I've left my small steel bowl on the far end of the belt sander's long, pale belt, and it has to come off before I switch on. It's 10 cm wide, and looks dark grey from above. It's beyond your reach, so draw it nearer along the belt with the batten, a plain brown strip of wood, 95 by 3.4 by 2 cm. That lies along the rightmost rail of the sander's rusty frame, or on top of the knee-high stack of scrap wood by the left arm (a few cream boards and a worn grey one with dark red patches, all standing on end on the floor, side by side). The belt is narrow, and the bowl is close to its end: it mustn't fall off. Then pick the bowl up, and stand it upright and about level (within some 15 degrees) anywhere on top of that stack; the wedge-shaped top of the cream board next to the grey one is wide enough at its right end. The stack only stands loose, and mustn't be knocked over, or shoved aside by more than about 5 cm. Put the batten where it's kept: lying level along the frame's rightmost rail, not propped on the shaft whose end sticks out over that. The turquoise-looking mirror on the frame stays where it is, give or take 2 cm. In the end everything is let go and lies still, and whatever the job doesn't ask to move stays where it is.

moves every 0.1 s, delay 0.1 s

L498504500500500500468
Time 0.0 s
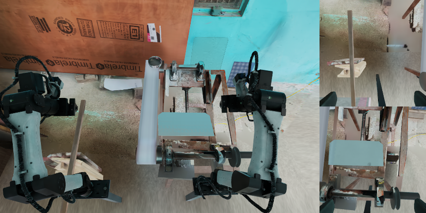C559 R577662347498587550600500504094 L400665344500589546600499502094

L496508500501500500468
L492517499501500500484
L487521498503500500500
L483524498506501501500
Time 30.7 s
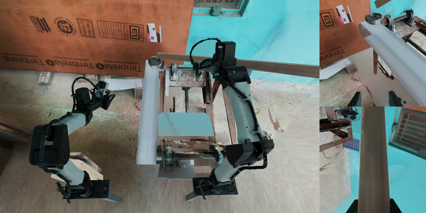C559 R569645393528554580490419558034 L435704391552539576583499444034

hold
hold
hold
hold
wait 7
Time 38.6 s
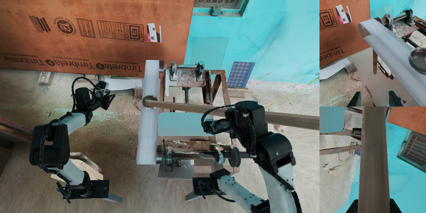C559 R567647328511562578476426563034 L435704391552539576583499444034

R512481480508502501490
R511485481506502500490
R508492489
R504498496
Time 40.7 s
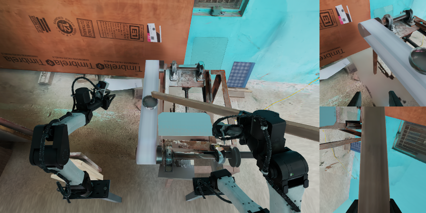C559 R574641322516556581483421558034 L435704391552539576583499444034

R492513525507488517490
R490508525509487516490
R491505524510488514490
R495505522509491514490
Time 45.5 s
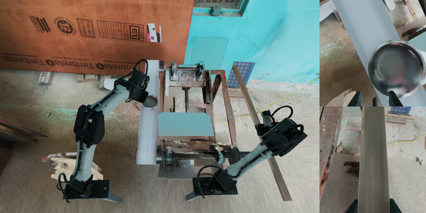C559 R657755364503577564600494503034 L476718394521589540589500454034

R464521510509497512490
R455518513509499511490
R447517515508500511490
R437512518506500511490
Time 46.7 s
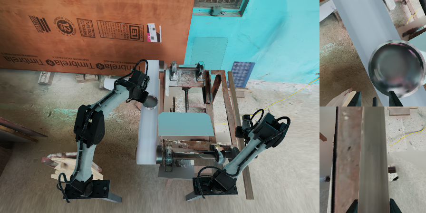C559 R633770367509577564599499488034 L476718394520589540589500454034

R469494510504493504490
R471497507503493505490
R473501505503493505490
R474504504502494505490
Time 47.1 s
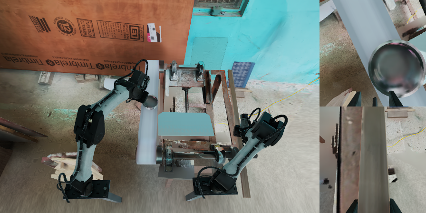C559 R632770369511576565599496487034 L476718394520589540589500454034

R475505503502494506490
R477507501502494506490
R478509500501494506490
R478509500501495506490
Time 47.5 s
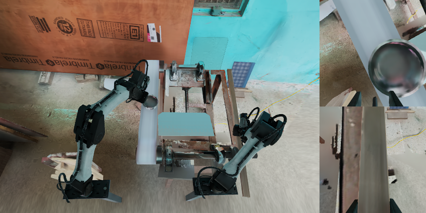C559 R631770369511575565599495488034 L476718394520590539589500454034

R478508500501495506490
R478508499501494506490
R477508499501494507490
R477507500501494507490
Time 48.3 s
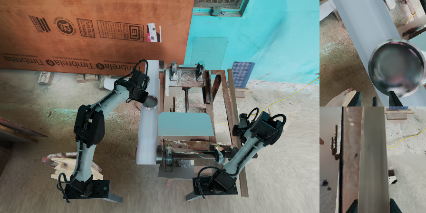C559 R630771370512574566599496487034 L476718394520590539589500454034

R483505499500495505490
R487504499499496504490
R493503498499497502490
R500502497
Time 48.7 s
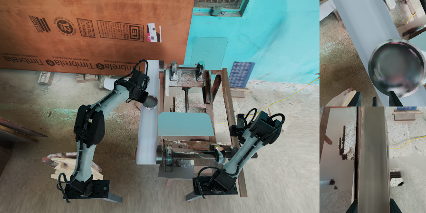C559 R625771370505574567600501492034 L476718394520590539589500454034

R503501497
R504501497
R504501497
R504501497
R504501497
R503501498
R502501498
R502501498
R502501498
R502501498
R502501499
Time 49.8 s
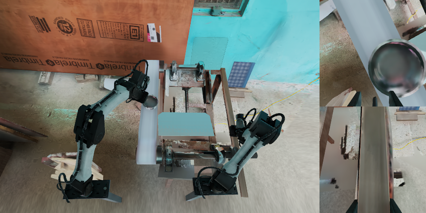C559 R625772370504574567600501493034 L476718394520590539589500454034

hold
R501501499499501500523 L500503502
R501501499499501500523 L500507503
R501501499499501500520 L502516506
L502523508
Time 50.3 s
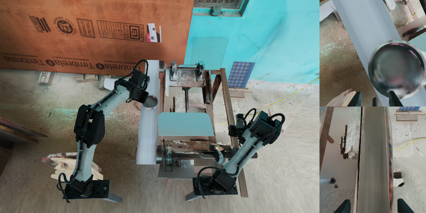C559 R625772370504574567600500494055 L476719394520589540589500454034

L503527510
R501500499 L503526511
R501494496 L504522512
R501489494 L504518513
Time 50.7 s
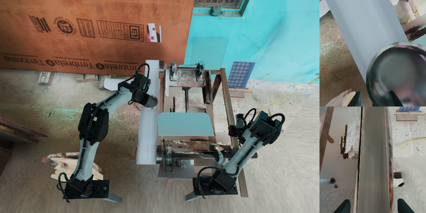C559 R625772370504574567600500494056 L477728396520590538589500454034

R501477490 L504512513
R502465486 L504506513
R501457481 L503498512503499498500
R500455479 L502494510503499498500
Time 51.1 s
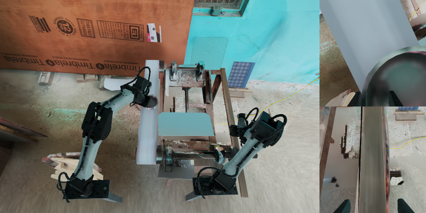C559 R626765368505574567600500493056 L478735397519591537589500454034

R496470481 L502492509
R493472479498498503500 L501493508502500499466
R489473477498498504500 L501493507501500499466
R488471475498498504500 L500494506501500500482
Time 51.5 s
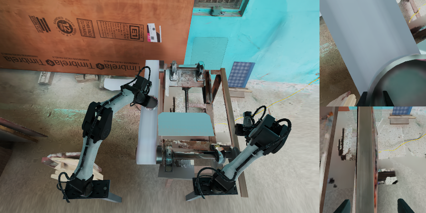C559 R628753364508574567600498491056 L479734399521590539589499454017

R490470479499498503500 L498500502500499501485
R489476482500497504500 L496502501499499502486
R488483482499497505500 L496503501499499502486
R487488483499497505500 L497503501
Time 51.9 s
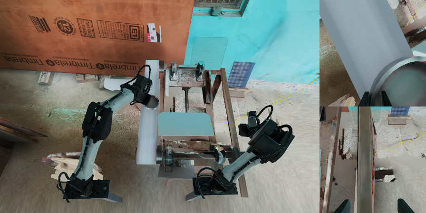C559 R629743359509574567599497490056 L480733399522589540588499453014

R487489486499497504500 L497503500
R487490489500497504500 L497503500
R488491491500497503500 L497503500
R490492491500498503500 L498503500
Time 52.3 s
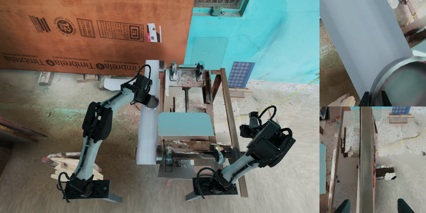C559 R628740356507575566600498491056 L480733399522589539588499453014

R490492491500498503500 L498503499
R491491491501498503500 L497503500
R491492493501498503500 L497503500
R491495494501498503500 L497503500
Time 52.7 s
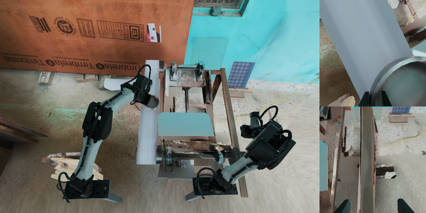C559 R628738354507575566600498491056 L480733399522589539588499453014

R490497496501498503500 L498503500
R491497497501498503500 L498502500
R492497497502498502500 L498502500
R492497497502498502500 L498502500
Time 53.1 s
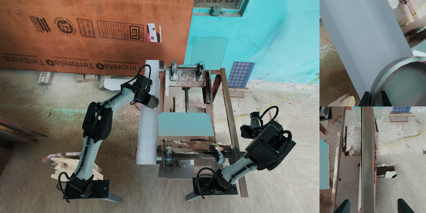C559 R627737353506575565600499491056 L480733399522589539588499453014

R494497498 L498502500
R496498499 L498502500
R498499500 L498502500
L498502500
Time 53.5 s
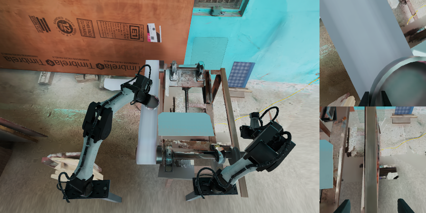C559 R626736353504574567600501493056 L480733399522589539588499453014

L497502500
L497502500
L497499499
L497496499
L495489498
L493481496
L484474492500498501490
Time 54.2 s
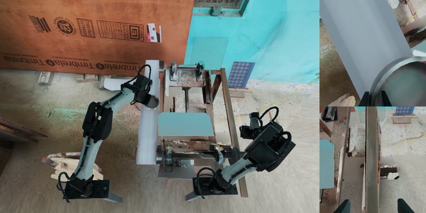C559 R625736353504574567600501493056 L480733399522589539588499453014

L475466488
L463464483500496500490
L452463479500495500490
L458463482501496498490
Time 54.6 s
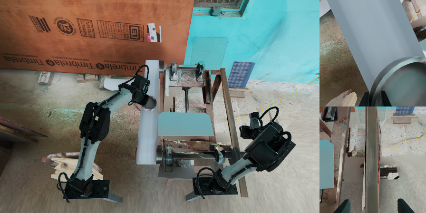C559 R625736353504574567600501493056 L474732397517591538590501456014

L462465483503497497490
L466466483504498495490
L466465483506498494490
L477464492507499493490
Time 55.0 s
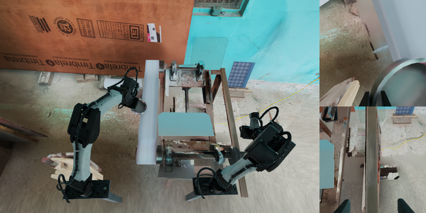C559 R625736353504574567600501493056 L458731389511593534593503463013

L478465495509499492490
L478466495510499492490
L472467490510499492490
L481465497511500492490
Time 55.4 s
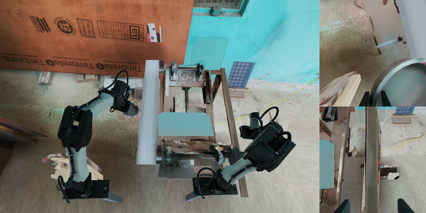C559 R625736353504574567600501493056 L447732383507594533595504468013

L483469498512501491490
L483475495512501491490
L478480489510501492490
L476484489510500492490
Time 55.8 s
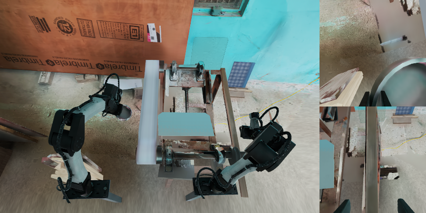C559 R625736353504574567600501493056 L436733378505594534596505473013

L480487491512501491490
L483490491512502491490
L494484498512504490490
L496485501513504491490
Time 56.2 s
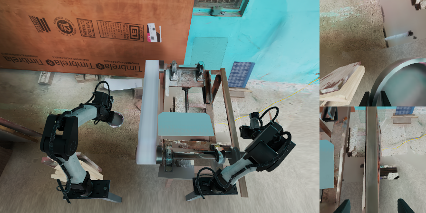C559 R625736353504574567600501493056 L424739370502595532597505478013

L494488500514504491490
L489494494513503491490
L493490498512503491490
L493490501513503492490
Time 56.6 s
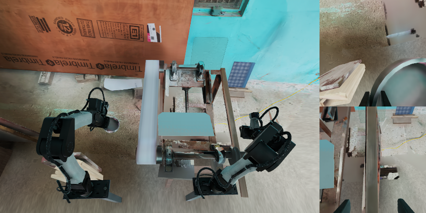C559 R625736353504574567600501493056 L417745364502595532598505480013

L493491502514504492490
L488497497514503492490
L492492501513503492490
L493493502514504492490
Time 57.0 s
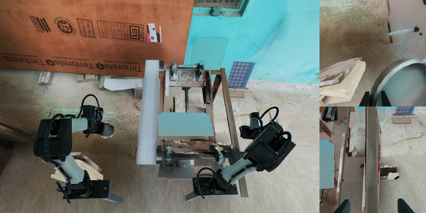C559 R625736353504574567600501493056 L410751357502595532599504484013

L492495504514505493490
L487502497513504493490
L492499500511504493490
L493503499511504494490
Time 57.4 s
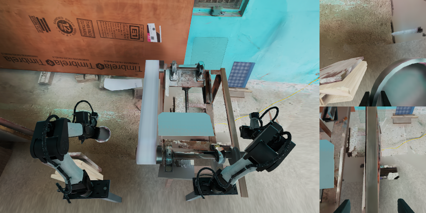C559 R625736353504574567600501493056 L403755353501594535599504486013

L492506499511505494490
L486511494511504494490
L491505498511504494490
L491503500512505494490
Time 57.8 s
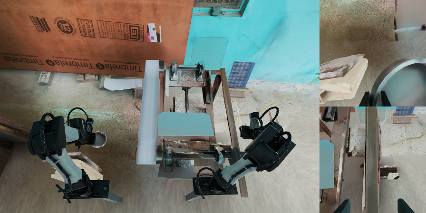C559 R625736353504574567600501493056 L396763346501594534599503489013

L490503502513506495490
L484509497512504495490
L491504499511505495490
L491504501512505496490
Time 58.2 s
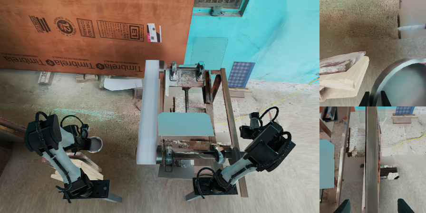C559 R625736353504574567600501493056 L389770340501594534600502492013

L489504502513506496490
L483510497512504496490
L489504499512505496490
L489503502513506497490
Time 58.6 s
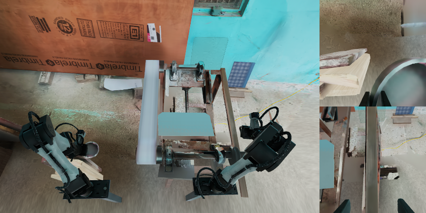C559 R625736353504574567600501493056 L382777334501594534600501495013

L487502505514506498490
L484505502513505498490
L486501506513505498490
L486496514514506499490
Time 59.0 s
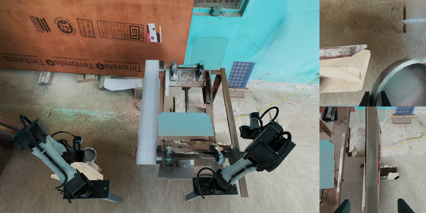C559 R625736353504574567600501493056 L378784327502594534600499497013

L488494517514506500490
L489494515513505499490
L492493513512505498490
L494492514512505498490
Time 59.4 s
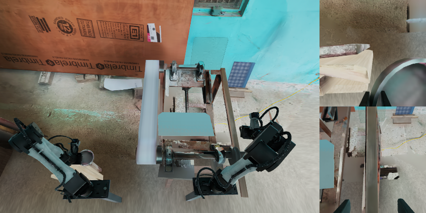C559 R625736353504574567600501493056 L373787325501594535600500496013

L496490515512505498490
L497491515512504498490
L497490514512504498490
L495491514512504498490
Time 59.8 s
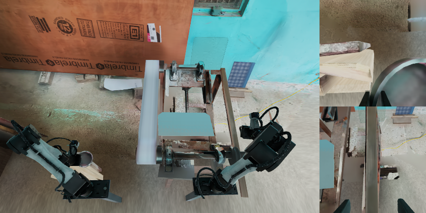C559 R625736353504574567600501493056 L371789324501594535600500496013

L496489516512504498490
L497488517512504498490
L500486518512504498490
L501486518512504498490
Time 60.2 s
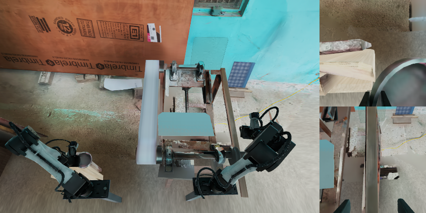C559 R625736353504574567600501493056 L370790323501593536600500496013

L501486518511504498490
L501486518511503498490
L501487516510503498490
L501488514509502498490
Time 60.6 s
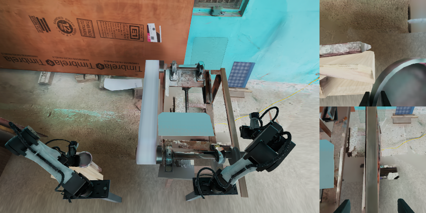C559 R625736353504574567600501493056 L370790324502592538600500495013

L500489512508502499490
L499490509506501499490
L500493506504501500490
L501497502
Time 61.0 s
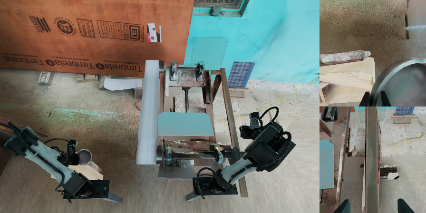C559 R625736353504574567600501493056 L370787328503590544600500493013

L503500499
L503501497
L502501497
L501501498
hold
L497503498498500499490
L494506498498500498490
L488513495497500494490
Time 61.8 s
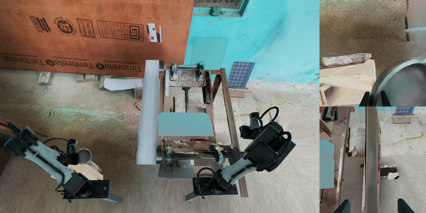C559 R625736353504574567600501493056 L369787328503589546600500493013

L480520495496500492490
L477529493494500488490
L484536486491501483490
L494539483490502480490
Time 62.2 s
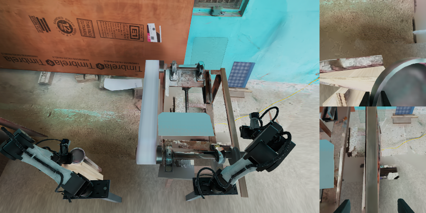C559 R625736353504574567600501493056 L356790330502588547600501495013

L502536482491503480490
L513529483492503482490
L519526485493503484490
L520525487494502486490
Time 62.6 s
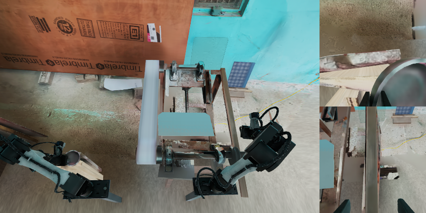C559 R625736353504574567600501493056 L348798328509590543600492494013

L517525489495501488490
L516521489495500489490
L516518490496500490490
L516518491496500491490
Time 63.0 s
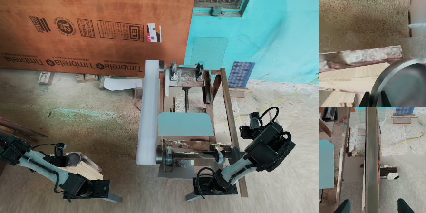C559 R625736353504574567600501493056 L349802327513590541599488493013

L516519491496500491490
L516520491496500491490
L515517491496500492490
L515516491496500492490
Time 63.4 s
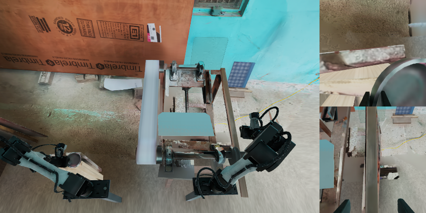C559 R625736353504574567600501493056 L348805327514590541599488493013

L515516491496500492490
L515515492496500492490
L516513491496500492490
L517512491496500492490
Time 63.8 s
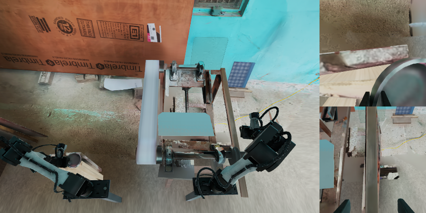C559 R625736353504574567600501493056 L348806327514590541599488493013

L517511491496500492490
L517511491496500492490
L517511491496500492490
L516510491497500492490
L513506493497500494490
